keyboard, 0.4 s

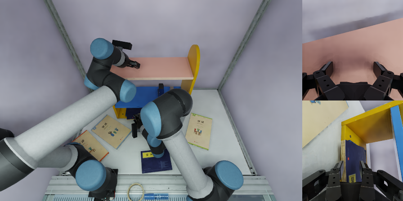R -121 838 529, -48 43 76, 1 -87 49, 33. L -121 466 651, 23 73 65, 94 0 -33, 78. Camera 898, -1 77 64, 100 1 0

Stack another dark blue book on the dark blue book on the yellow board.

R> a1 w24
